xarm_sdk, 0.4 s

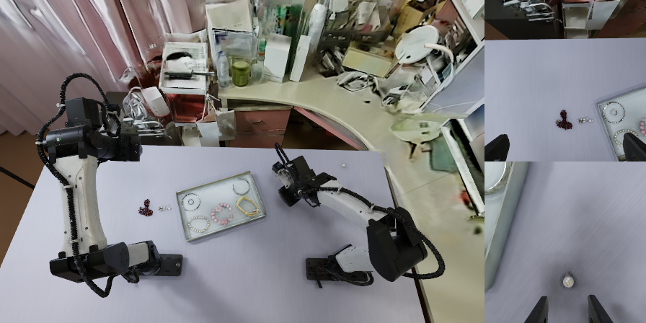R 255 -147 64, 27 24 -93, 64 -77 -1, 34. L 276 361 313, 47 2 -88, 1 -100 -2, 94. Camera -107 14 967, 48 0 -88, 3 -100 1
right.set_servo_cartesian([254.9, -147.1, 64.2, -179.6, -21.0, 39.8])
right.set_gripper_position(307)
left.set_servo_cartesian([275.9, 361.4, 313.0, -178.6, -27.8, -0.3])
left.set_gripper_position(849)

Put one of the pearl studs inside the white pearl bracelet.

right.set_servo_cartesian([255.9, -147.8, 28.5, -179.7, -20.9, 39.8])
right.set_gripper_position(317)
left.set_servo_cartesian([275.8, 361.2, 313.3, -178.6, -27.8, -0.4])
left.set_gripper_position(850)
